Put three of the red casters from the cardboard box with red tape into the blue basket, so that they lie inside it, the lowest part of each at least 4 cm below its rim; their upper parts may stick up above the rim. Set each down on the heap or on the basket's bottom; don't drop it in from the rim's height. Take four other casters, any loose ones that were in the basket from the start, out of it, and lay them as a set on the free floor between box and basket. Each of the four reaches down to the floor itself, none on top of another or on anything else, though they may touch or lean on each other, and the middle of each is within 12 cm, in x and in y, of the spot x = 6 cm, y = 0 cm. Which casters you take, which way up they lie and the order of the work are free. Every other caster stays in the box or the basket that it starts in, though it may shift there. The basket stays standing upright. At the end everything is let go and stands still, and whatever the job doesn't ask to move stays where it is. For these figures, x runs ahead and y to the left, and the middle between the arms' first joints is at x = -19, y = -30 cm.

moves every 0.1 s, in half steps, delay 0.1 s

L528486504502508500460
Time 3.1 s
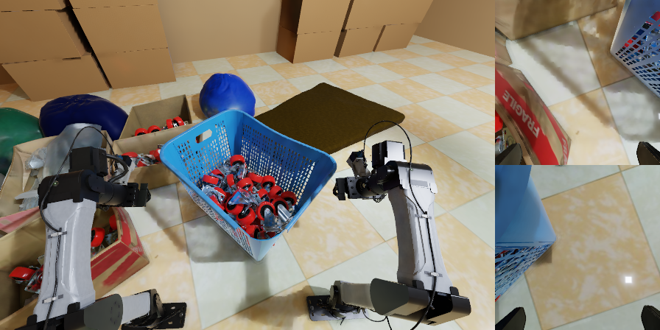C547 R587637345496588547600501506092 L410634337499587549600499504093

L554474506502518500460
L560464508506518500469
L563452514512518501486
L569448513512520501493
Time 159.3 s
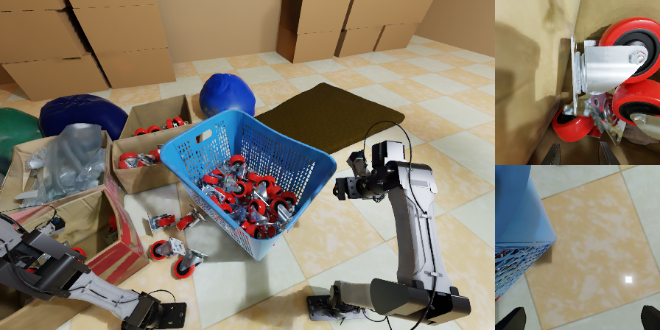C547 R587637345496588547600501506092 L318677306472596506580527446032

L474542504509508493500
L483536507506506494500
L487530509506504498500
L491528509
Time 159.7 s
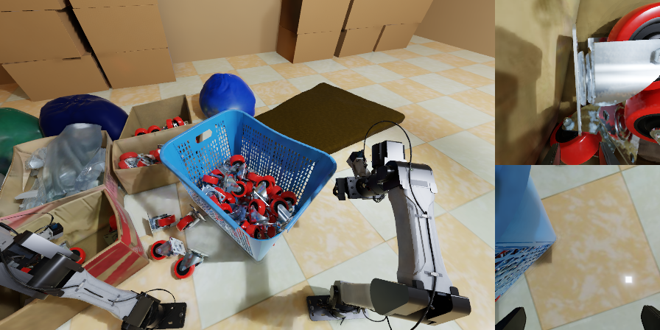C547 R587637345496588547600501506092 L314684306475596509579526444032

L500530506
L506538504501502492500
L510544503501502490500
L510546503501502490500
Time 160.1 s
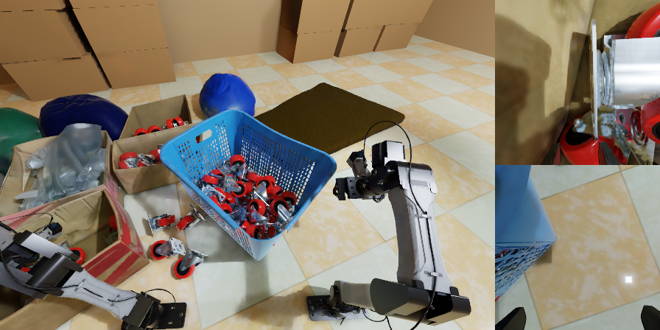C547 R587637345496588547600501506092 L311685307472595511578529444032

L512544503501502490500
L514540501501502490500
L514536501501502490500
L516530501501502490500
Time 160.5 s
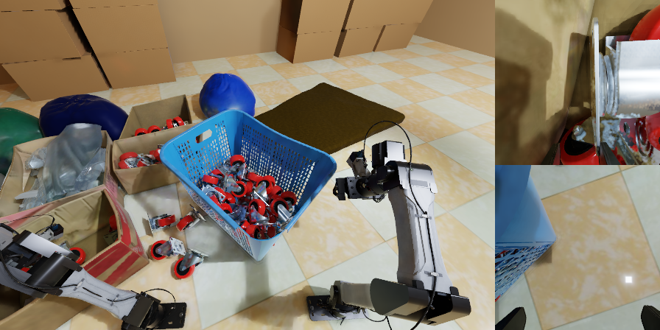C547 R587637345496588547600501506092 L310688307472595511578529444032

L516528501501502492500
L516526501501502492500
L516526499501502492500
L516524501501502492500
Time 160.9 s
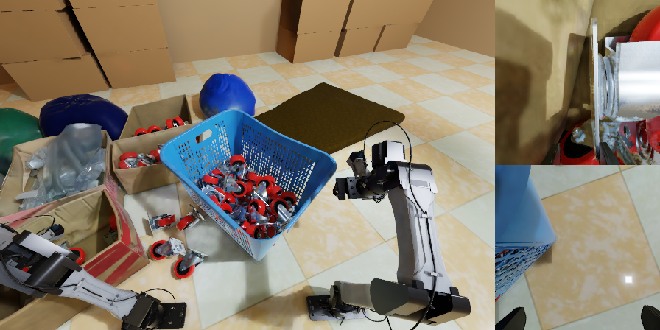C547 R587637345496588547600501506092 L310689308472596511578529444032

L516524501501502492500
L516524501501502492500
L516522501501502492500
L514522501501502492500
L512518501501500492500
L512516501500500494500
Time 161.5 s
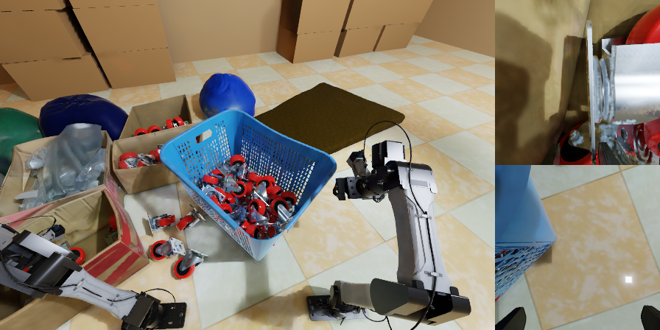C547 R587637345496588547600501506092 L311690307473596511578528444032

L510516501500500494500
L510516501500500494500
L510516501500500494500
L510516501500500494500
L512516501500500494500
L510514501500500494500
L508510501
L506508502
L506506500
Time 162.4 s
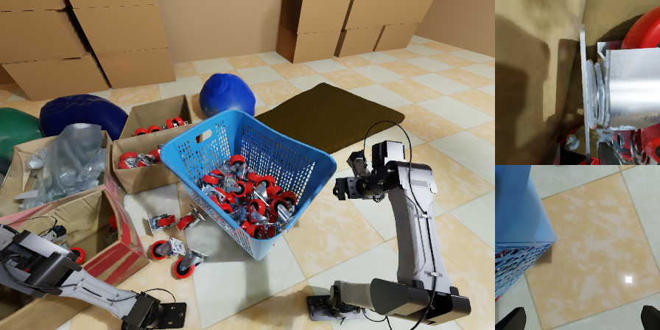C547 R587637345496588547600501506092 L312691307475596511578527444032

L506506500
L506506500
L504506500
L506506500
L504506500500500498468
L504506500500500496468
L504504500500500498490
hold
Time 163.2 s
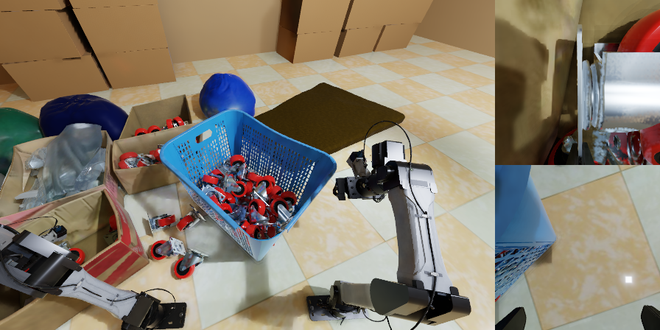C547 R587637345496588547600501506092 L312691307476596511578526444004

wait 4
L500482504504500500497
L497462508506500502497
L495428510508500505497
L489392513509500509497
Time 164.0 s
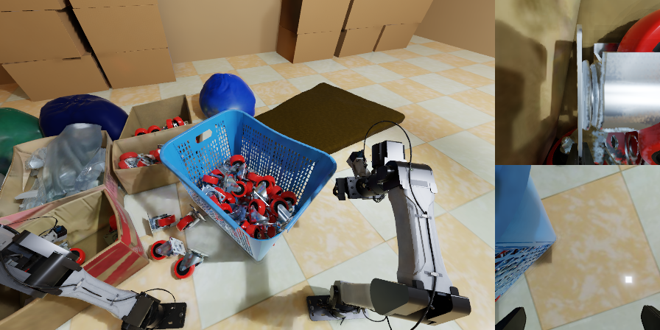C547 R587637345496588547600501506092 L314691307478597510579524444004

L481352517511500515497
L479326517513500519497
L483368515511500517497
L485420515511500515497
